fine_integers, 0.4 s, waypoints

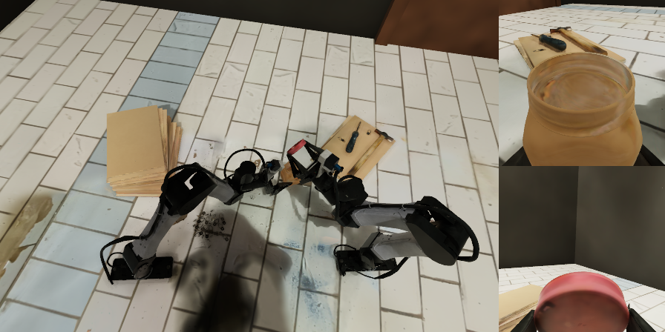R 268 -130 310, 69 61 38, 66 -75 3, 63. L 316 -129 64, 25 -95 -17, -97 -25 0, 70. Camera -185 41 991, 51 -3 -86, -4 -100 1
26758,-13033,31033,-13783,-5548,-20959,6289,31610,-12932,6378,15327,-11909,12958,7031

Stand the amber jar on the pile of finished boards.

26761,-13031,31010,-13811,-5561,-20945,2172,32875,-13110,4784,16016,-11448,13375,2990
